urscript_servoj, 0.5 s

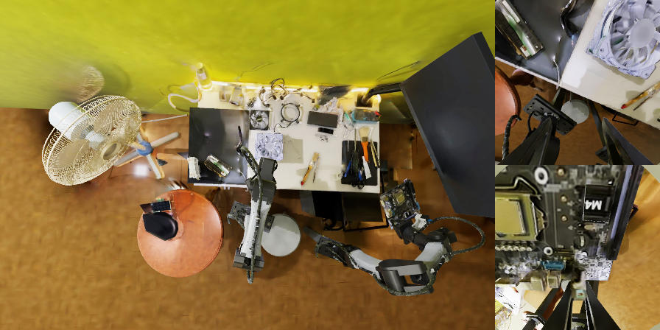R joints -50 95 62 -61 -20 -12, 216 -389 692, 23 27 -94, -58 -73 -35, 18. L joints 9 62 62 -82 -2 -37, 171 257 796, 13 6 -99, 72 -69 5, 69. Camera 124 300 1834, 8 3 -100, 37 -93 1
servoj([-0.8776, 1.6617, 1.0844, -1.0567, -0.3540, -0.2132]) # right
rq_move(207) # right
servoj([0.1607, 1.0800, 1.0785, -1.4311, -0.0408, -0.6407]) # left
rq_move(65) # left

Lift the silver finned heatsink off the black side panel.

servoj([-1.0382, 2.1007, 1.0757, -0.5489, -0.2647, -0.7530]) # right
rq_move(255) # right
servoj([0.7264, 1.0884, 0.9408, -1.3421, 0.3079, -0.1736]) # left
rq_move(62) # left
